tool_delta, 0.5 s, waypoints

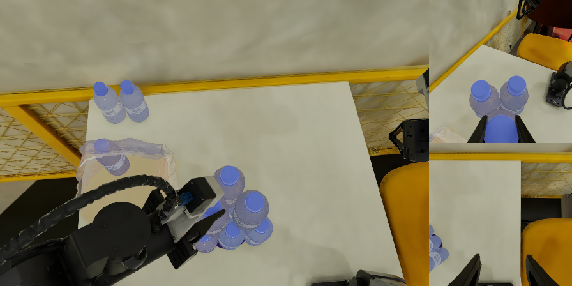R 351 515 232, -3 89 46, 100 0 7, 51. L -4 481 99, 74 47 48, 55 0 -84, 30. Camera 821, 0 92 39, 100 0 0

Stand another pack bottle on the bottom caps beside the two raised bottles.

R500500500500500500501 L483503520499499500470
